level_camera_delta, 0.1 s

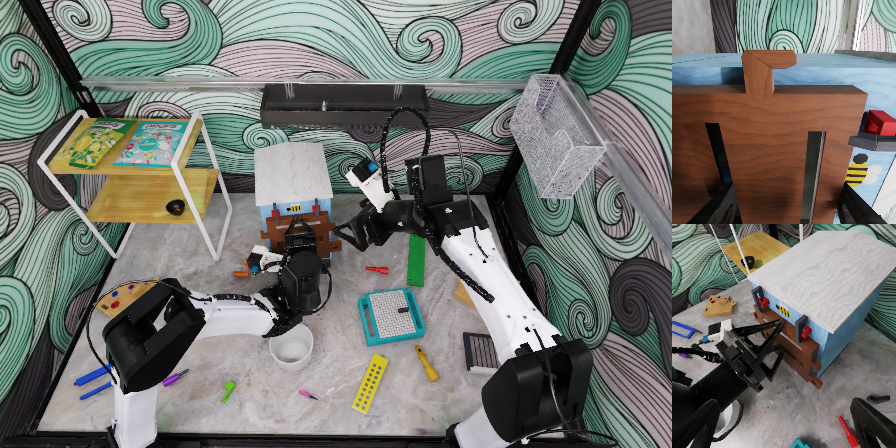R 30 568 499, -73 52 44, 57 12 82, 92. L -88 678 555, -15 4 99, 0 -100 4, 69. Camera 885, 0 76 65, 100 0 0

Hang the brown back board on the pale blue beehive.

R500500500 L499504500501499500459
